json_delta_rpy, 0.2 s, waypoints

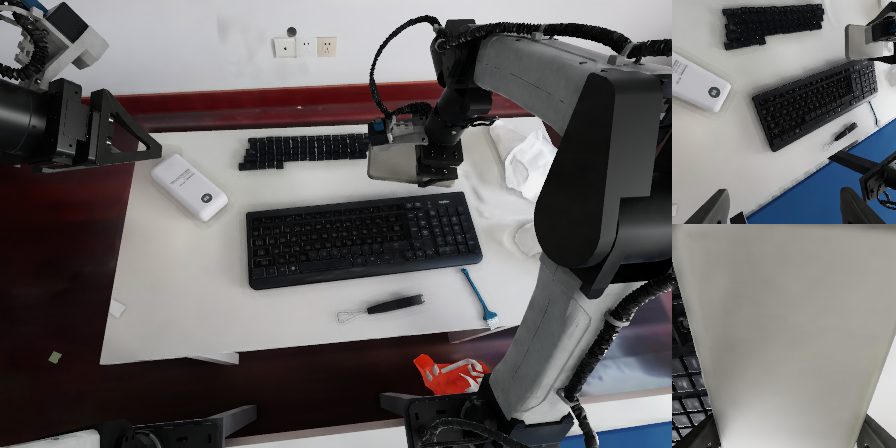R 417 -217 85, 6 7 -100, 99 -10 5, 79. L 319 183 279, 24 -52 -82, -26 -85 46, 67. Camera 72 -9 599, 41 -8 -91, -9 -100 4

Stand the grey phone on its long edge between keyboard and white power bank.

{"right": {"position": {"x": 1.6, "y": 40.8, "z": 35.7}, "rotation": {"roll": 4.5, "pitch": -11.9, "yaw": 7.0}, "grip": 0.41}, "left": {"position": {"x": 8.2, "y": -31.8, "z": -14.8}, "rotation": {"roll": -8.6, "pitch": 1.1, "yaw": -6.4}, "grip": 0.64}}
